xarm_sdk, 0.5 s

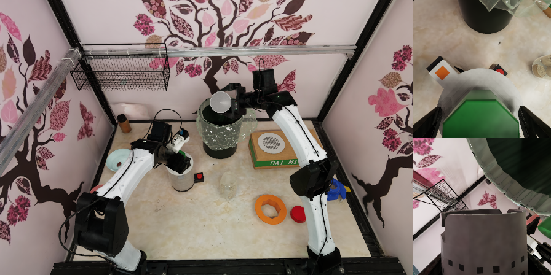R 514 1 350, 39 84 -39, -67 -4 -75, 76. L 373 171 174, 41 -32 -85, -60 -80 1, 91. Camera -132 62 905, 65 0 -76, -2 -100 -1
right.set_servo_cartesian([514.2, 0.5, 350.2, -117.4, 32.8, -40.5])
right.set_gripper_position(708)
left.set_servo_cartesian([373.3, 171.0, 174.4, 179.6, -31.5, -36.8])
left.set_gripper_position(849)

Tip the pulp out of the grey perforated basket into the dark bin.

right.set_servo_cartesian([514.2, 0.5, 351.1, -113.0, 3.0, -26.6])
right.set_gripper_position(324)
left.set_servo_cartesian([366.2, 174.6, 191.1, 179.5, -31.1, -36.3])
left.set_gripper_position(850)
